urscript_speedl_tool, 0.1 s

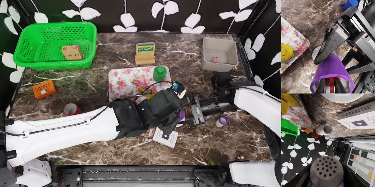R 139 591 214, -88 47 -7, 22 26 -94, 51. L 113 555 200, 57 75 33, 71 -24 -67, 16. Camera 719, 1 89 45, 100 -1 0

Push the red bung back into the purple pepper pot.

speedl(in_tool([0.034, 0.000, -0.007, 0.01, 0.01, -0.02]), a=5) # right
rq_move(146) # right
speedl(in_tool([-0.007, 0.014, -0.009, -0.06, -0.03, 0.01]), a=5) # left
rq_move(211) # left
